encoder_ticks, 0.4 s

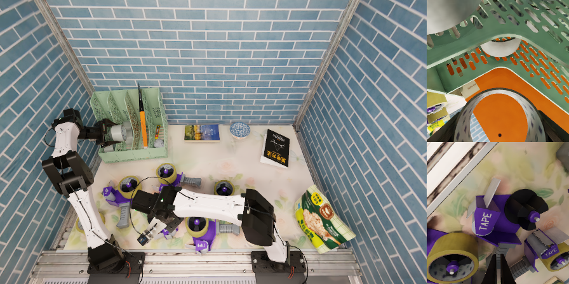R joints 76 116 101 -64 7 -64, 125 113 122, 16 17 -97, 63 74 23, 5. L joints 26 138 132 -68 51 -71, 522 408 161, 49 -63 -60, 84 18 51, 80. Camera -124 -48 880, 64 -1 -77, -1 -100 1
2914,3364,3195,1324,2129,1316,5,2340,3615,3550,1277,2631,1241,80

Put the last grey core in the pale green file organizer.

2916,3346,3186,1331,2129,1309,4,2336,3621,3540,1280,2616,1230,69
